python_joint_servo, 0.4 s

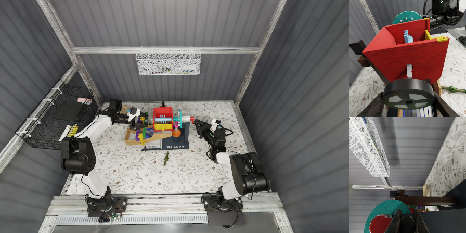R joints 5 86 26 61 -23 89, 396 -189 200, 86 50 0, 0 0 -100, 16. L joints -5 105 82 -35 71 68, 388 112 228, 8 -96 -27, -98 -3 -19, 61. Camera -119 -55 894, 63 0 -78, -1 -100 -1
right.servo_j([0.095, 1.501, 0.456, 1.060, -0.405, 1.562])
right.gripper.move(0.016)
left.servo_j([-0.083, 1.832, 1.429, -0.616, 1.246, 1.189])
left.gripper.move(0.061)

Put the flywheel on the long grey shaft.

right.servo_j([0.095, 1.505, 0.454, 1.069, -0.426, 1.566])
right.gripper.move(0.000)
left.servo_j([-0.088, 1.815, 1.417, -0.575, 1.263, 1.175])
left.gripper.move(0.021)
